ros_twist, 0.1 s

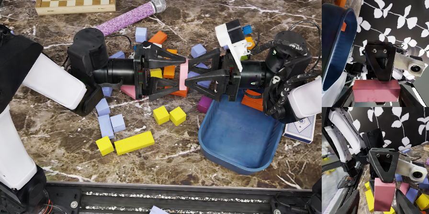R 235 -22 178, -2 100 1, 95 3 -32, 55. L 243 4 164, 0 -100 0, 34 0 94, 59. Camera -147 20 702, 50 3 -87, 5 -100 0

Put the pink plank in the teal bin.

right_twist: {linear: {x: 0.006, y: -0.003, z: 0.004}, angular: {x: -0.01, y: -0.02, z: -0.03}}
right_gripper: {position: 0.054}
left_twist: {linear: {x: 0.000, y: 0.000, z: 0.000}, angular: {x: 0.00, y: 0.00, z: 0.00}}
left_gripper: {position: 0.047}
